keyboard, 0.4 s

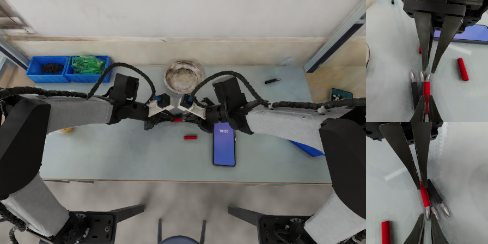R 11 572 245, -74 65 16, 21 0 98, 11. L -48 571 248, 86 51 3, 4 -1 -100, 6. Camera 602, -1 93 38, 100 2 0

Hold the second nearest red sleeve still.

R> f7 x1 L> x1
